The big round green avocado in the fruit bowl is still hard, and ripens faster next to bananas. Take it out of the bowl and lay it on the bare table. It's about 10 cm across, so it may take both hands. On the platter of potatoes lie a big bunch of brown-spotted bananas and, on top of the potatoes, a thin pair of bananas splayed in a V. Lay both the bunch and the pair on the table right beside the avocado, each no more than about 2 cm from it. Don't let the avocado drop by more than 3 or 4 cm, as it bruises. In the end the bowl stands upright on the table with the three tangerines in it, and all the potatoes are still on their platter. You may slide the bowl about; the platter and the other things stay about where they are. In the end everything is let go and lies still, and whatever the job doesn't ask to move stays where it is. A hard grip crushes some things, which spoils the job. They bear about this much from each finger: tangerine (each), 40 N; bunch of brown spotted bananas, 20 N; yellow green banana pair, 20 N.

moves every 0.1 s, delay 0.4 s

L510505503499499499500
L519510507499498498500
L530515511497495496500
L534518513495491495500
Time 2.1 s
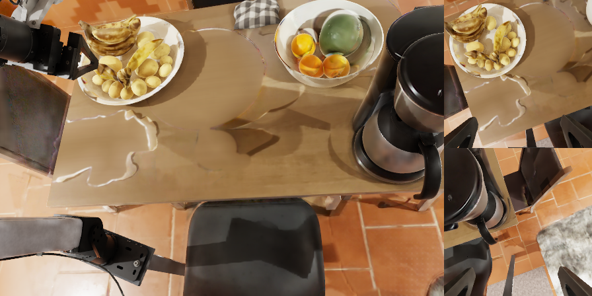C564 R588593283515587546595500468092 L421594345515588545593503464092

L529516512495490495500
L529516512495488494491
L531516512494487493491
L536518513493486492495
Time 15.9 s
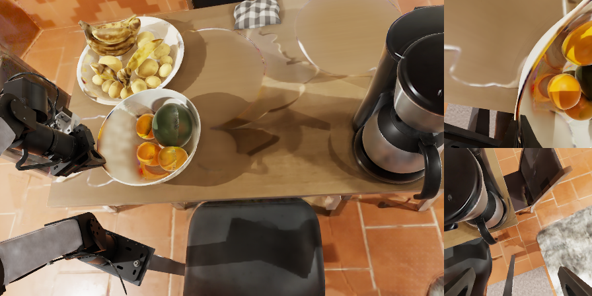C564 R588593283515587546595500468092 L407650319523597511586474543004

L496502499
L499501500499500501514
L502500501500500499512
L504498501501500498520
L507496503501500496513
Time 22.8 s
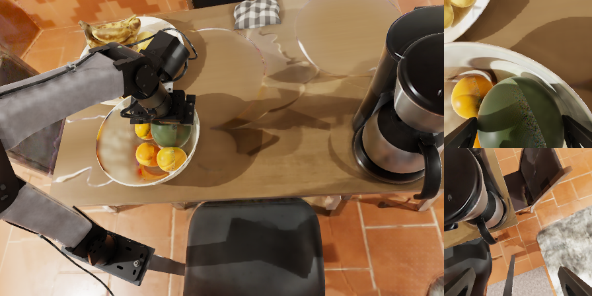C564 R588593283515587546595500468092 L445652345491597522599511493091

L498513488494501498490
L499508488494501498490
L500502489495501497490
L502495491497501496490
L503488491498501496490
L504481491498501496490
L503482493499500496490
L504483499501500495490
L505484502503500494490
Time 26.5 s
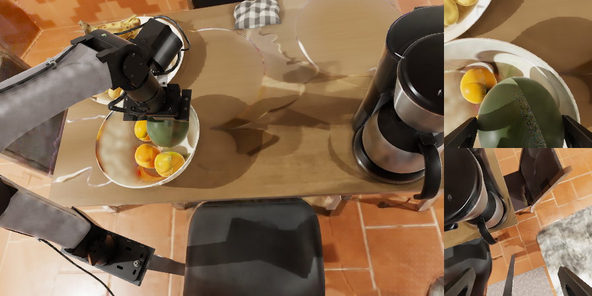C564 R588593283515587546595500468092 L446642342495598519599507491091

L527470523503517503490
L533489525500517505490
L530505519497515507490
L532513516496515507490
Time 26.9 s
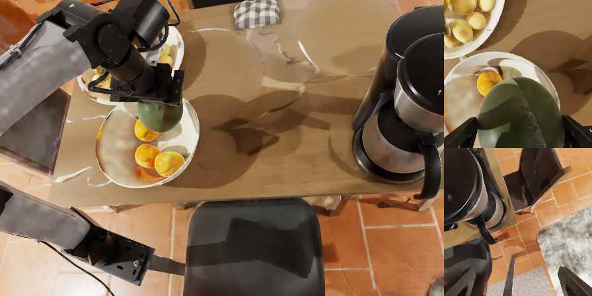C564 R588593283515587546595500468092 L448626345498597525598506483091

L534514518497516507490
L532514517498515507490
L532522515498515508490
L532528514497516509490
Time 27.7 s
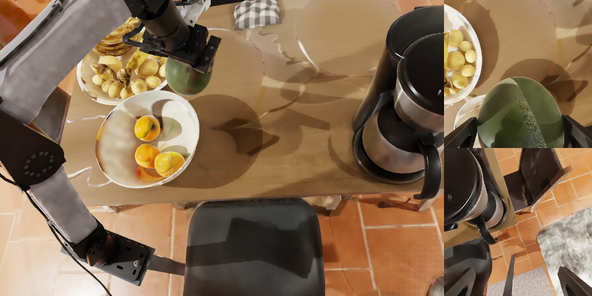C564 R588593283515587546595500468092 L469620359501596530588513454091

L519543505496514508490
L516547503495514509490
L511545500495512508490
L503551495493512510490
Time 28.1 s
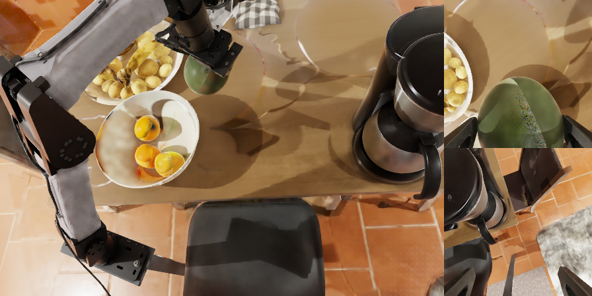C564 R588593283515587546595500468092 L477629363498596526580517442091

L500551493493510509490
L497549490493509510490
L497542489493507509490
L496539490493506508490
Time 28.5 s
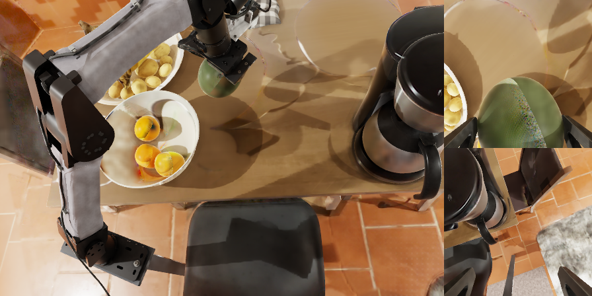C564 R588593283515587546595500468092 L482637365499596527572519433091

L496537490494504507490
L495537491494503507490
L494537490494503507490
L494534490494503507490
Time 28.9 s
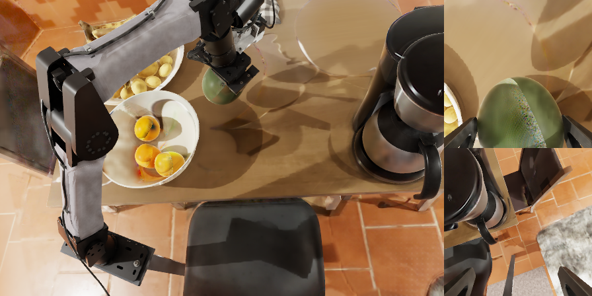C564 R588593283515587546595500468092 L482644365497597525567521428091

L495533490494502506490
L495533490494502506490
L495534490494501506490
L494533489494501506490
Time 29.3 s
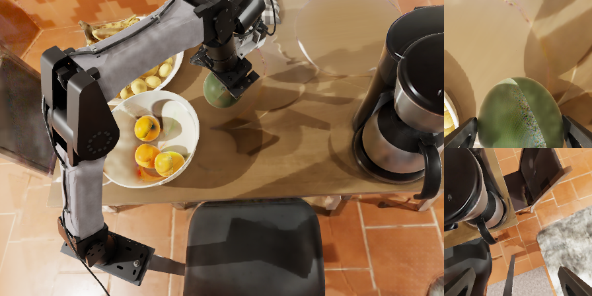C564 R588593283515587546595500468092 L482647365496597524565521427091

L494531489494501506490
L494528489494501506490
L495525490495501506490
L495525490495501505490
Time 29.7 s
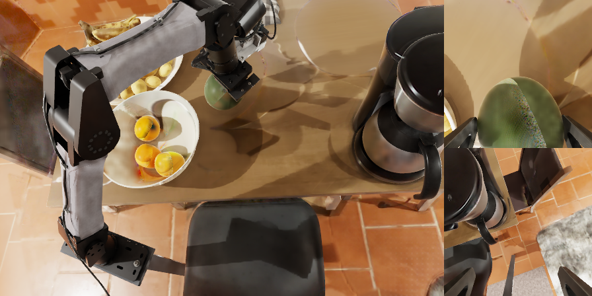C564 R588593283515587546595500468092 L482650365496597524565521427091

L495525490495501505490
L495525490495501506490
L495521491495501505490
L497513494497501503490
L497508496498500502490
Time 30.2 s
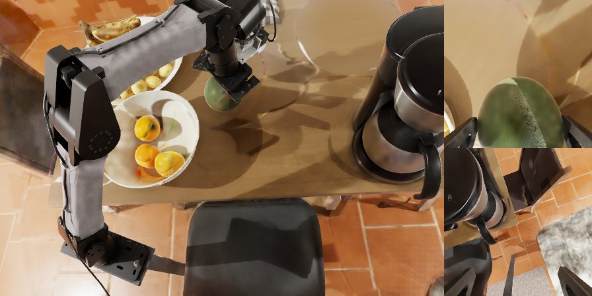C564 R588593283515587546595500468092 L482651364496597523565521427091

L496508496497500502490
L497508496497500502490
L497508497497500502490
L497508497
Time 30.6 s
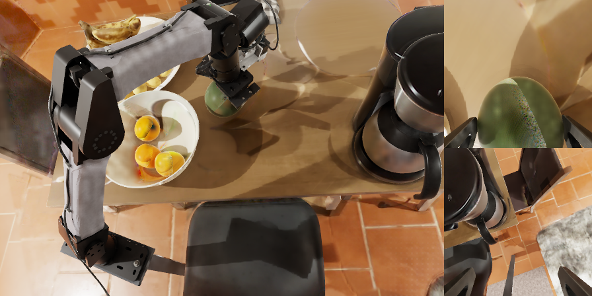C564 R588593283515587546595500468092 L481654363493597522563521426091

L498507498
L498507498
L498507498
L498507498
L498507498
L499503499499500500514
L500500500500500500500
L498489498
L497478497
L488462497
L485446503504500497500
L475434510507495491500
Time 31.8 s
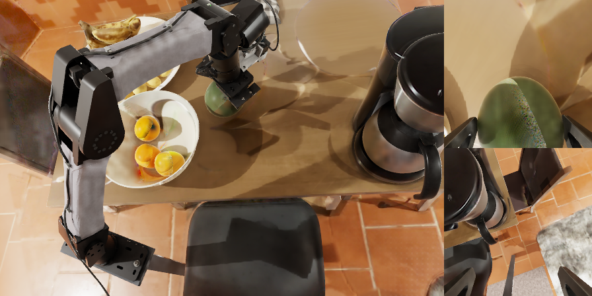C564 R588593283515587546595500468092 L481654363493597522563521425091

L463424517511489486500
L470431519512489486500
L468444515510487486500
L470461509507487486500
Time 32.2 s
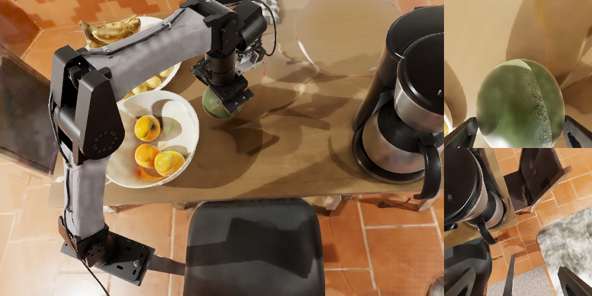C564 R588593283515587546595500468092 L475651357485598512561519423091

L474468504505487486500
L470463509506483483500
L470460510508482481500
L478464508507485483500
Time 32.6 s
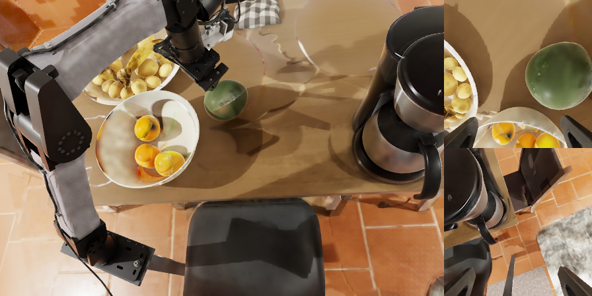C564 R588593283515587546595500468092 L463638363492598518571519432091

L476466508507483482500
L475468509507482481500
L480471507507485484500
L478470508508483483500
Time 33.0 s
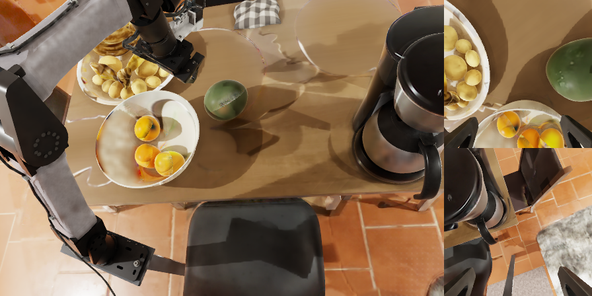C564 R588593283515587546595500468092 L451633367498598520583513446091

L476470510508482481500
L470470512508479479500
L466469514509477479500
L469471513509477479500
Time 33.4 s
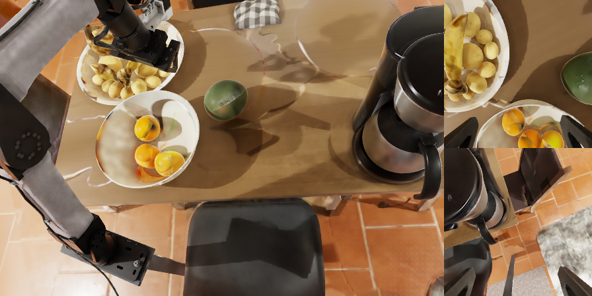C564 R588593283515587546595500468092 L442631370504597522592505461091

L471472513509477479500
L471473514509477479500
L471474515509477479500
L471474516509477479500
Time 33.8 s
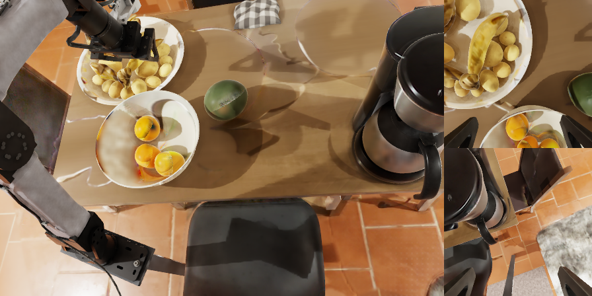C564 R588593283515587546595500468092 L429629375513595527598492484091

L471476516509478479500
L471479517509478480500
L471483518508478480500
L471487520507478480500
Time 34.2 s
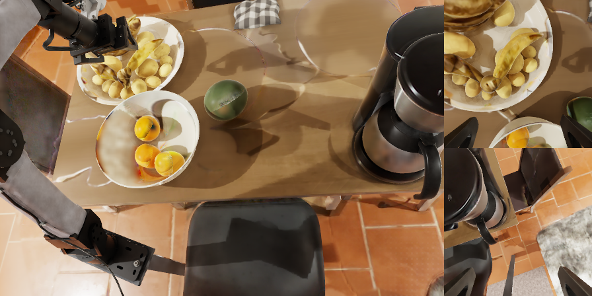C564 R588593283515587546595500468092 L416629381519592535597477508091

L470493521506478479500
L482496515504484484500
L482499515503485484500
L480499519505484484500
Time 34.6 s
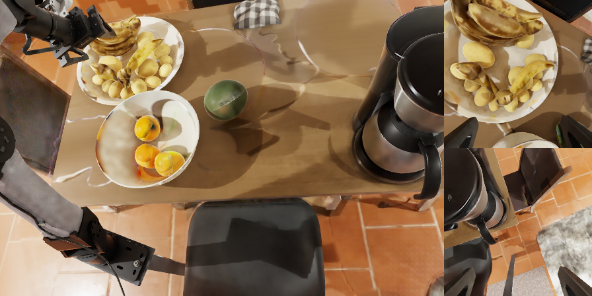C564 R588593283515587546595500468092 L404627387523585547588461529091

L480497517505486486500
L478501517504485485500
L479503520505485485500
L480504520504486486500
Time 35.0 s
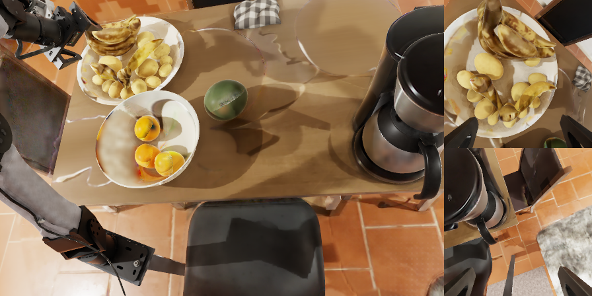C564 R588593283515587546595500468092 L396630393524581553576450542091

L484506517503487487500
L488503517504489488500
L490498516505491490500
L491498512504493491500
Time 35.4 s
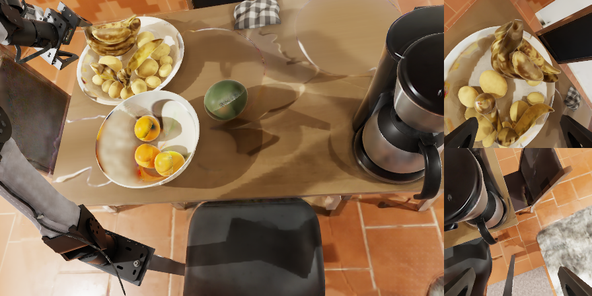C564 R588593283515587546595500468092 L387636399523578558562442553091

L493495511504494492500
L495492510505496494500
L497491510505498495500
L497490510505499496500
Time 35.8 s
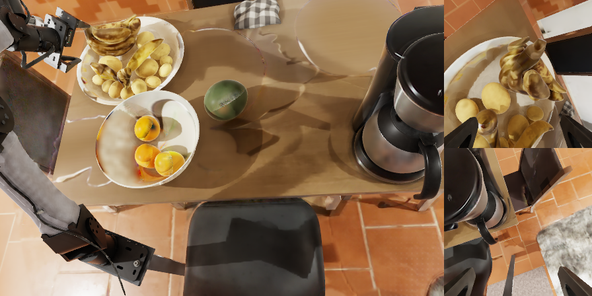C564 R588593283515587546595500468092 L384642403523576560552438559091

L497491510505499497500
L496489512506499498500
L496486512506499498500
L497484510506500498500
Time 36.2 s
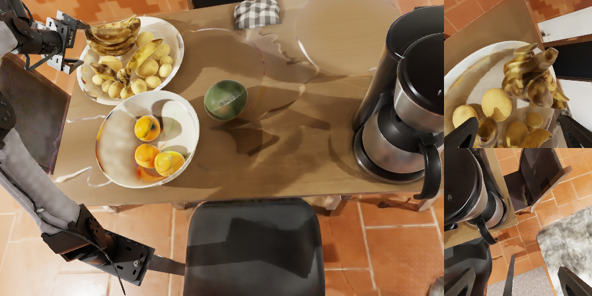C564 R588593283515587546595500468092 L383645404523576560549437561091

L497481510506500498500
L497478510507500498500
L497476510507500498500
L497476510507500499500
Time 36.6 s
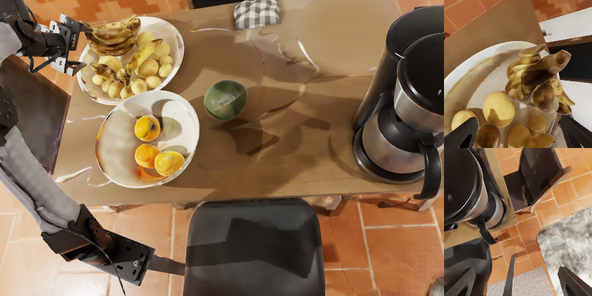C564 R588593283515587546595500468092 L383648405524577560548437562091

L497476510507500499500
L498480508506500499500
L498485505505500499500
L499489502503500499500
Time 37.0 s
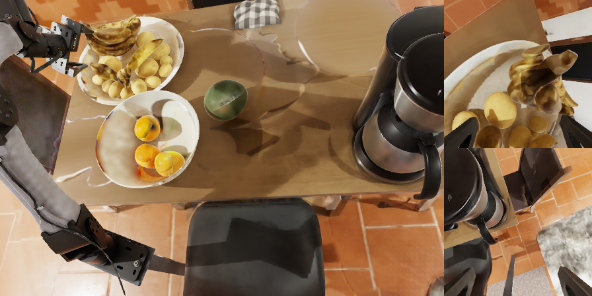C564 R588593283515587546595500468092 L383648405524576560548437561091

L500491501
L500492501
L500493500
L500494500
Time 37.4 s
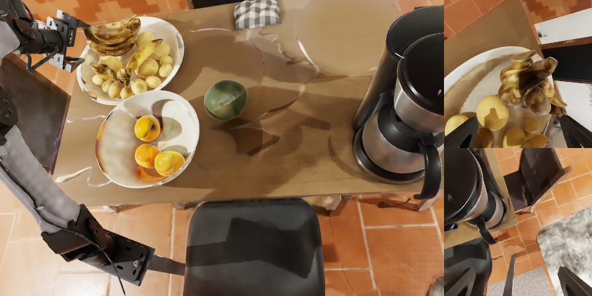C564 R588593283515587546595500468092 L382645407525574563546434559091

L500495499
L500495499
L500495499
L500495499
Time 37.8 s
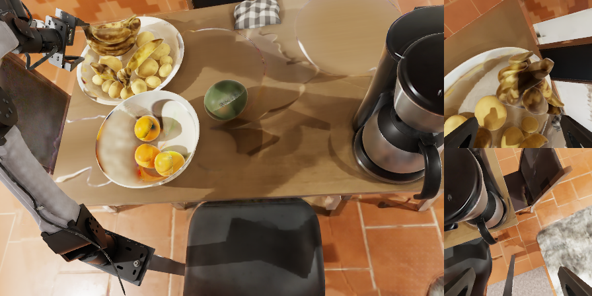C564 R588593283515587546595500468092 L382644408525573563546433559091

L500496499
L500498499
hold
L500502499
L500502499
L500502499
L500502499
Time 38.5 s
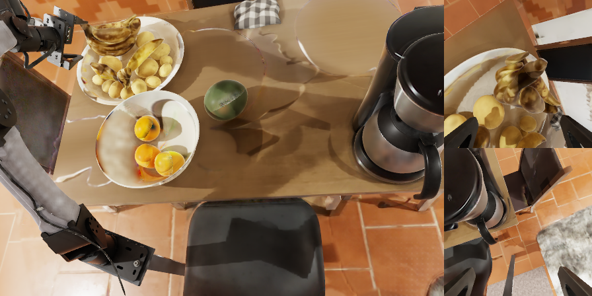C564 R588593283515587546595500468092 L382643408525572564546433558091

L500502499
L498508504499504495500
L495515508499509489500
L497521516499514484500
L503535518497518481500
L514542518497515485500
L520538519500511491500
L521531518501506495500
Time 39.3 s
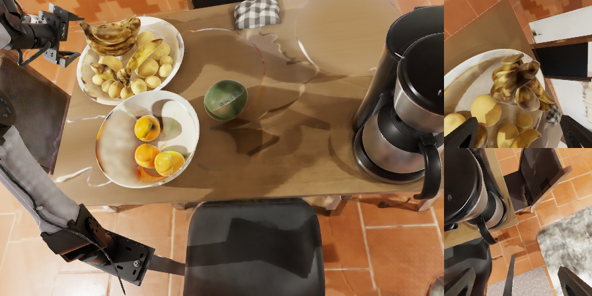C564 R588593283515587546595500468092 L379640410532570564544429555091

L520528519500504497500
L520528514498503497500
L518528509497503497500
L513526506496502497495
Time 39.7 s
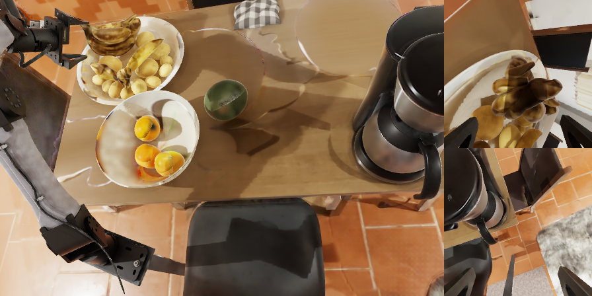C564 R588593283515587546595500468092 L380648414545567559541425552091

L510525504496501497495
L510525504496501497494
L510525504496502497494
L510526503496502497494
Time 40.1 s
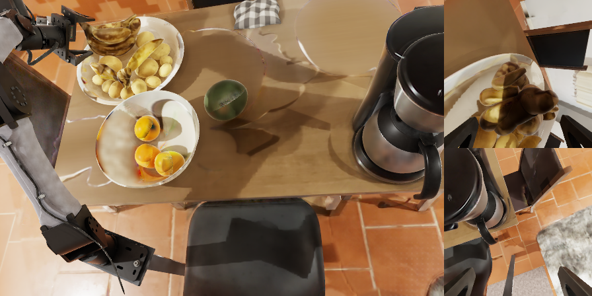C564 R588593283515587546595500468092 L383649417546566560542425550090

L510526504496502497500
L511523502496502497500
L511516501497502498500
L505504501500501499495
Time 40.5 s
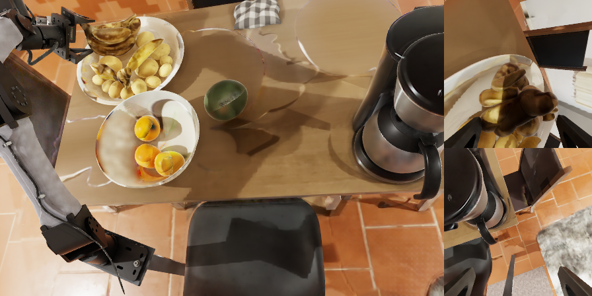C564 R588593283515587546595500468092 L383650418546566560542425551081

L498497501501500500495
L496496501501499500495
L496493501
L496488502503500501495
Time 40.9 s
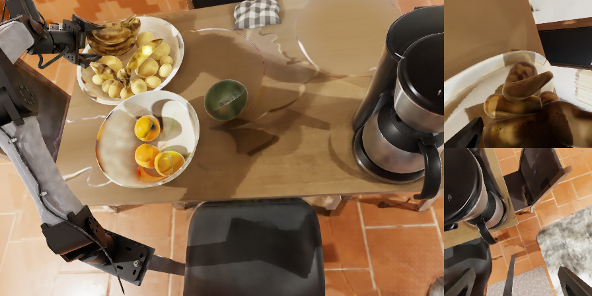C564 R588593283515587546595500468092 L387657418549567556541425552078

L496482504505500501507
L496476506506500501500
L496469507507500501500
L496466507508500501500
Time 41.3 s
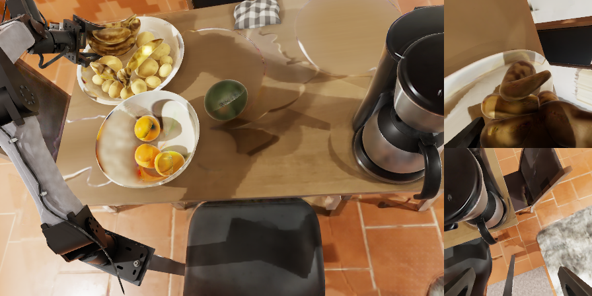C564 R588593283515587546595500468092 L387657418549567556541425552077

L496462507508500501500
L496462505507500501500
L497462505506500501500
L497462505507501501500
L498463506508501500500
L499463507509501500500
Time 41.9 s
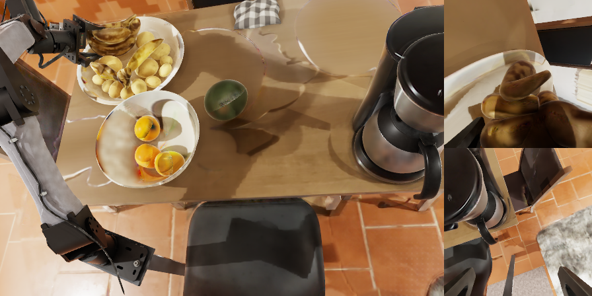C564 R588593283515587546595500468092 L386657418549567556541426553077

L499463507509501500500
L499463507509501500500
L499464507508502500500
L500466506508502499500
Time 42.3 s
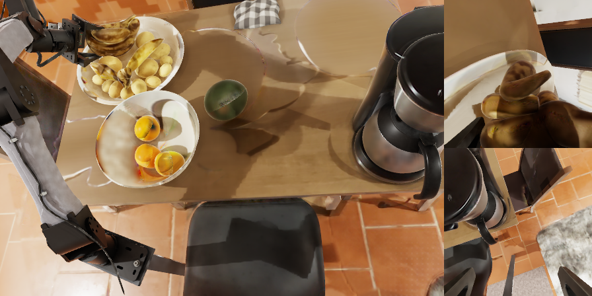C564 R588593283515587546595500468092 L386656418548569555542427555077

L502472504507502499500
L503481500504501499500
L502485499503501500500
L501490499
L501496499
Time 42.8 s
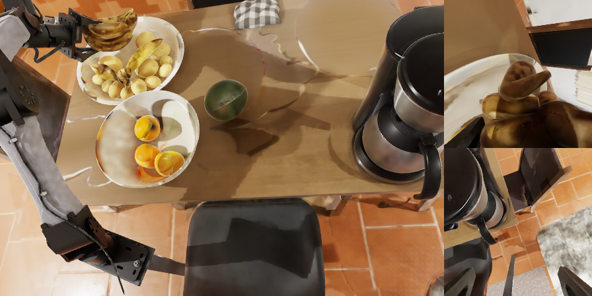C564 R588593283515587546595500468092 L386651420549566557542425551077

L500503498
L500505499
L500505499
L506498497
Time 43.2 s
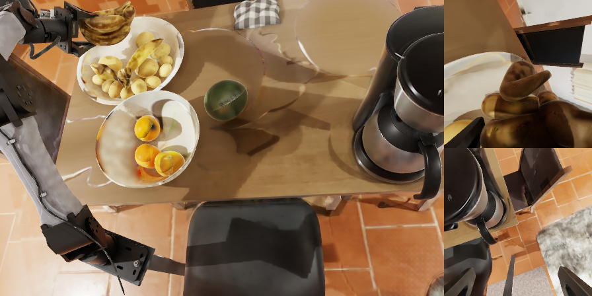C564 R588593283515587546595500468092 L387646420549564559542423548077

L512490495
L523481492499500500500
L534473490499501500500
L543473490498504499500
L546477490497506498500
L543485489496506498500
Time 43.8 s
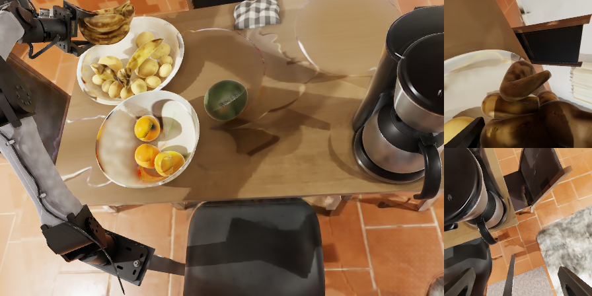C564 R588593283515587546595500468092 L388644419549564559542423548077

L541491489495506497500
L541492488494507497500
L544491488494508496500
L534491493497506497500
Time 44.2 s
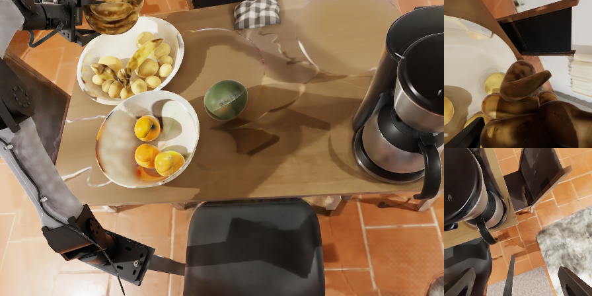C564 R588593283515587546595500468092 L402633416553563556545422544077

L535488495499507497500
L538486494499508497500
L544486491498509497500
L537486495500508497500
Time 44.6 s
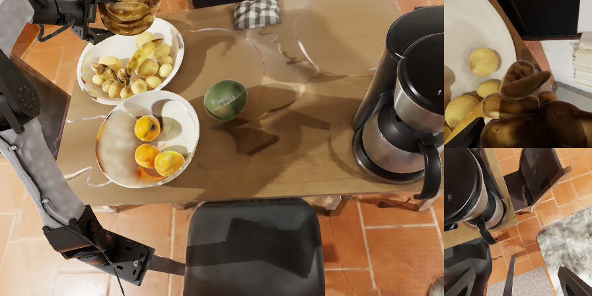C564 R588593283515587546595500468092 L414633412559565547546425546077

L539491494500508496500
L539495493499508496500
L542500491498509496500
L536501492498508496500
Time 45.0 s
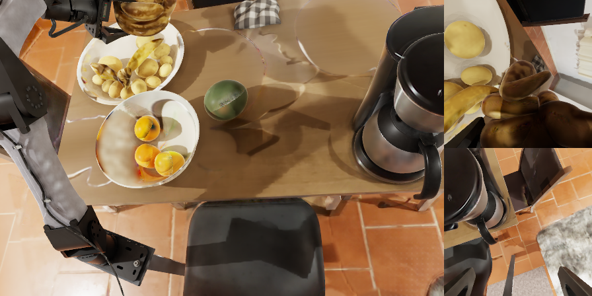C564 R588593283515587546595500468092 L426632409564566540549425545077

L537508490497509496500
L537515489495509496500
L540522487494509496500
L534524489494508496500
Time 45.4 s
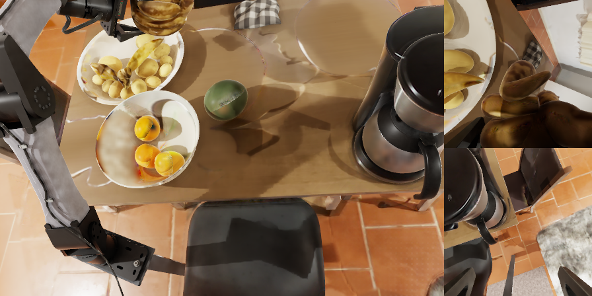C564 R588593283515587546595500468092 L437631406569564534551424541077

L535532487492508496500
L535538486491508496500
L537544484490509497500
L531543485489508497500
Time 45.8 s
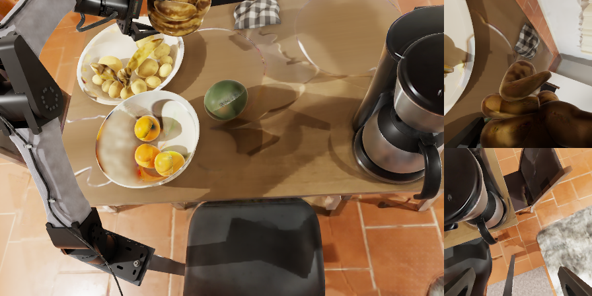C564 R588593283515587546595500468092 L448631404573562528552422536077

L532547484488508497500
L533554484488507497500
L536562481487507498500
L529559481485506499500
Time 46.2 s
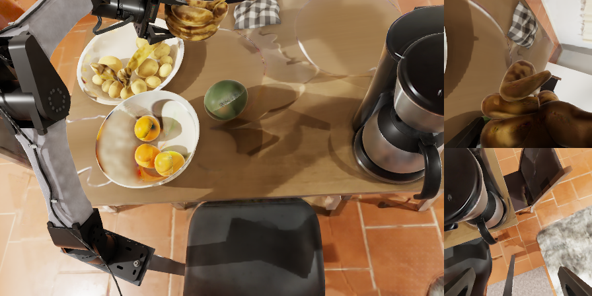C564 R588593283515587546595500468092 L457633400577560522553421531077

L529559479485505499500
L526556480488503499500
L524555480488502500500
L518548480486502501500
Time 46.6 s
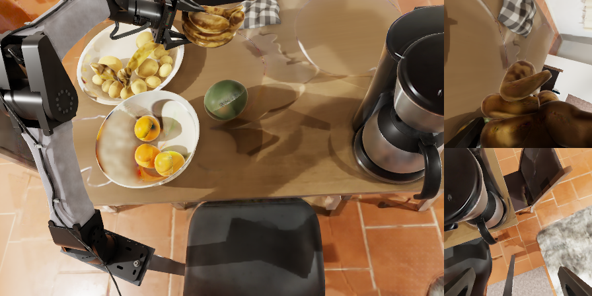C564 R588593283515587546595500468092 L467638397580558516553420528077

L514543482488501501500
L511542485490500501500
L509544483490500502500
L509540483490500502500
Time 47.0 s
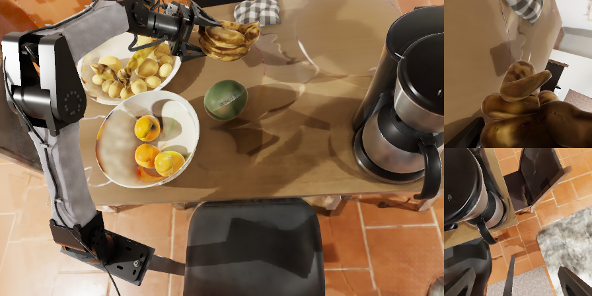C564 R588593283515587546595500468092 L474645393581558511553420528077

L509535486491500502500
L506532487492500502500
L503532487493499502500
L502532487493499502500
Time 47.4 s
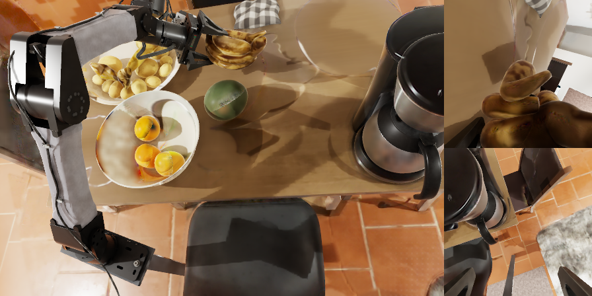C564 R588593283515587546595500468092 L477650390581557510552420529077

L501530486492499503500
L502524489494500503500
L503520491495500502500
L502518493496500502500
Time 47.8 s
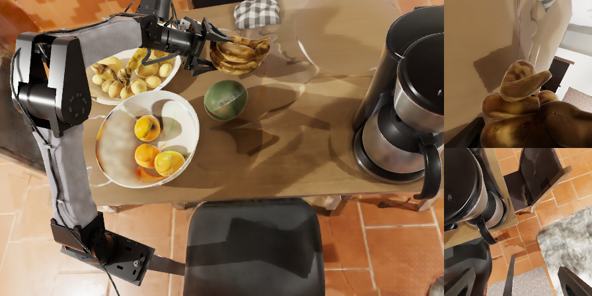C564 R588593283515587546595500468092 L478654388582557509552420531077

L502518493495500502500
L502518493495500502500
L502518493495500502500
L501517493495500502500
